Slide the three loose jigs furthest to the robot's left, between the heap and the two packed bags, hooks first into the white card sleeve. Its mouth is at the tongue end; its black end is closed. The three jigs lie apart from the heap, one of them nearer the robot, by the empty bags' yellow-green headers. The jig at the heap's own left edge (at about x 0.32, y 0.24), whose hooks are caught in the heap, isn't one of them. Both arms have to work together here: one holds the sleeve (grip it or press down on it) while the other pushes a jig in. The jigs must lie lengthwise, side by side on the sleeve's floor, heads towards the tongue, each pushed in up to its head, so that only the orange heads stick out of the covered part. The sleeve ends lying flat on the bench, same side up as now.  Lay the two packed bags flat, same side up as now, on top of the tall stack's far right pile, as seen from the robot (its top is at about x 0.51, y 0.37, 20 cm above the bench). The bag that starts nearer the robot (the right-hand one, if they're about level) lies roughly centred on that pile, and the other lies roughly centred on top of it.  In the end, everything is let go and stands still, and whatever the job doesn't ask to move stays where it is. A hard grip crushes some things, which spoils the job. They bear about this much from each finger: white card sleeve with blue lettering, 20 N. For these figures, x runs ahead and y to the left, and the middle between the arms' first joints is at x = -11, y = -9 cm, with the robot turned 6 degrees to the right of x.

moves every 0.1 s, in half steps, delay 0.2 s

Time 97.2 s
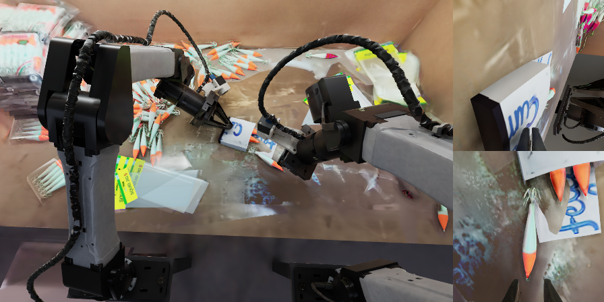C566 R529627300469593519553501585022 L500630326582548467545412484004

R496516501496506493500 L496510496
R494534503495510491500 L496510496
R496548501492512488500 L496510496
R500550500494512487500 L496510496
R504548496495508488500 L499510496
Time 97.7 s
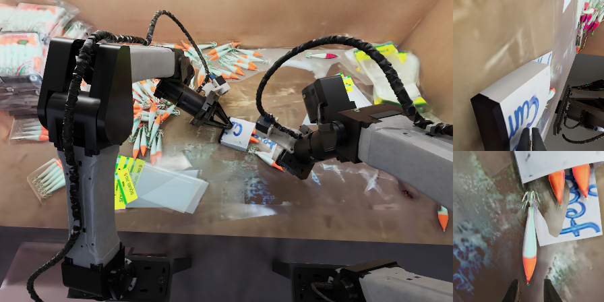C566 R528628301470594519556502583022 L500630326582548467545412484004

R507542493496506490500 L499510496
R507538496498504491500 L497510494
R507534493498502491500 L496510496
R507528493499500493500 L496510496
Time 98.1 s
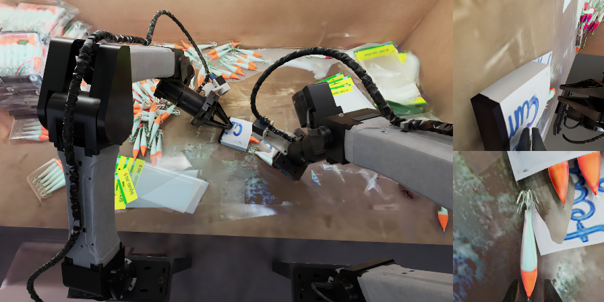C566 R528633301473595518559502581022 L500630326582548467545412484004

R507526493499500493500 L496510496
R506522492496500493500 L496510496
R508520490496500493500 L499510496
R508520490496500493500 L499510496
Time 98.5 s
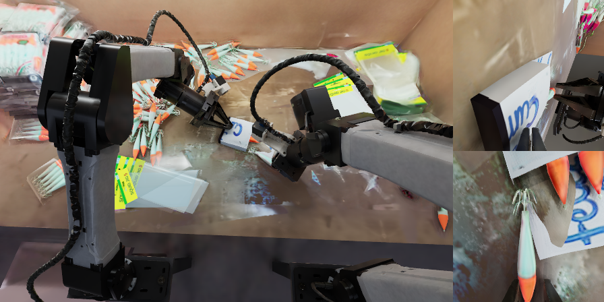C566 R528635302473594519560501580022 L500630326582548467545412484004

R508518490496498493500 L497510494
R506518489496498493495 L496510496
R506516489496498493495 L496510496
R505510490497498494494 L496510496
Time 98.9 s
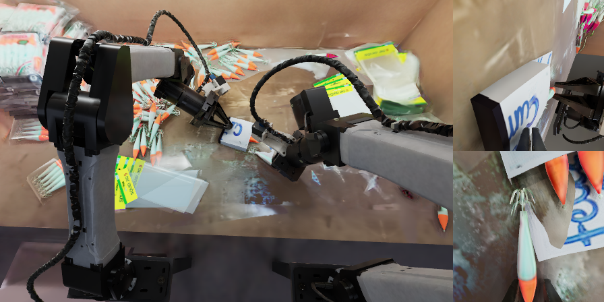C566 R528636302474595519560501580021 L500630326582548467545412484004

R503504497499500499494 L496510496
R501502499499500499494 L496510496
R501502499500500500495 L497510494
R501502499500500500495 L499510496
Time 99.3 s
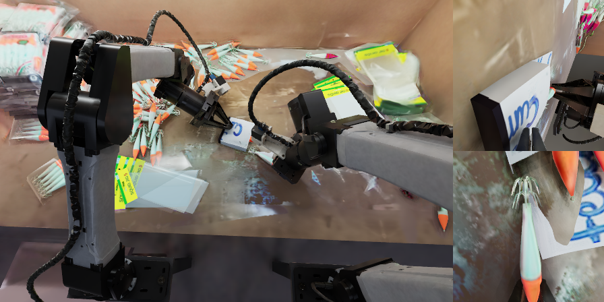C566 R528637300476595517560500580014 L500630326582548467545412484004

R501502499500500500495 L497510494
R501502499500500500507 L496510496
R501500499 L496510496
L496510496
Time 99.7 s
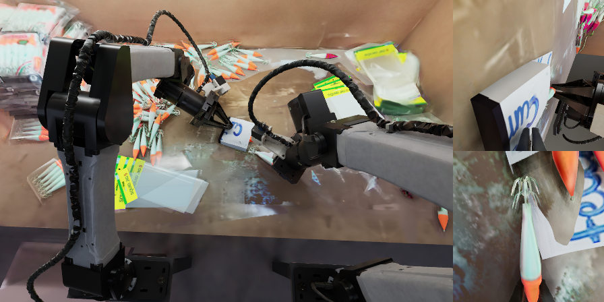C566 R528637300476595517560500580013 L500630326582548467545412484004

L499510496
L497510494
R501494499 L496510496
R501486499 L496510496
R500486497 L496510496
R501486499 L499510496
R500486500 L497510497
R500486500 L497510494
R499486501 L496510496
R499486501 L497510497
R500486503 L496510496
R497488506 L496510496
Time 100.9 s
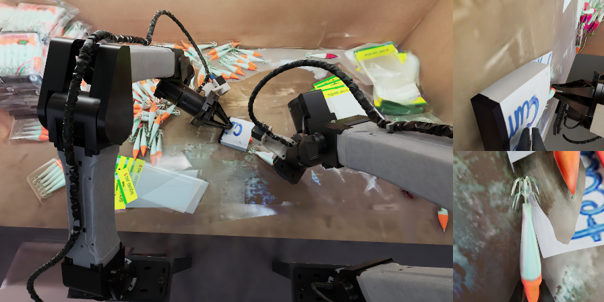C566 R529637300476596517560501580013 L500630326582548467545412484004

R497488508 L496510496
R497492511 L497510494
R497492511 L499510496
R497496508 L497510494
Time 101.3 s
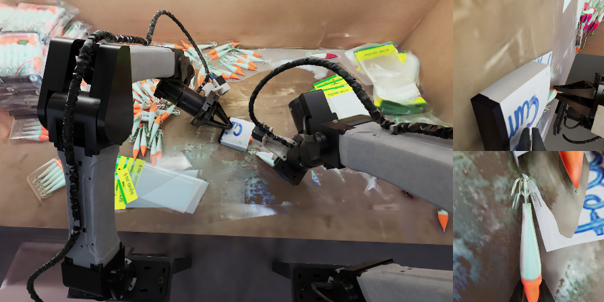C566 R529636299476596516560501580013 L500630326582548467545412484004

R498498504 L496510496
L496510496
L496510496
R502500509500492500500 L497510494
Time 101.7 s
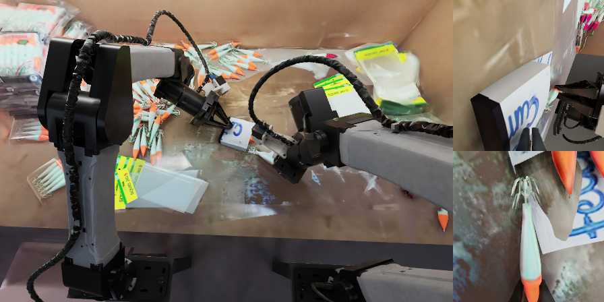C566 R529636300476596517560501580013 L500630326582548467545412484004

R506500516500484500500 L497510494
R512500527500472500500 L497510494
R517508530494460500500 L496510496
R512514519490462498500 L496510496
R504516507489466497500 L496510496
